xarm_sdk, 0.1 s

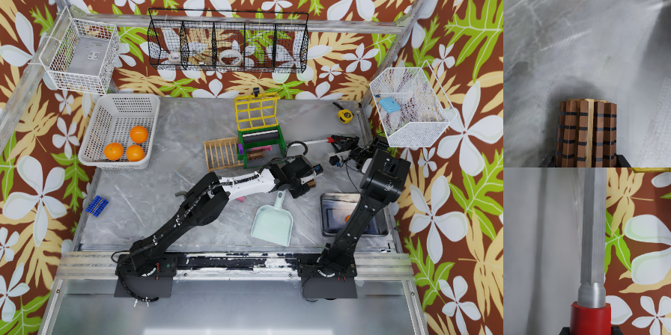R 488 -385 69, 72 66 -20, 23 5 97, 24. L 299 -251 22, 26 -55 -79, -93 -36 -6, 36. Camera -161 -26 981, 49 -2 -87, 0 -100 2
right.set_servo_cartesian([487.5, -385.4, 68.7, 101.8, -6.7, 130.9])
right.set_gripper_position(223)
left.set_servo_cartesian([299.0, -251.2, 22.5, -175.9, -37.2, -71.5])
left.set_gripper_position(338)

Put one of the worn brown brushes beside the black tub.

right.set_servo_cartesian([487.6, -385.4, 68.8, 101.7, -6.5, 130.9])
right.set_gripper_position(166)
left.set_servo_cartesian([299.1, -251.2, 22.5, -175.9, -37.2, -71.5])
left.set_gripper_position(476)
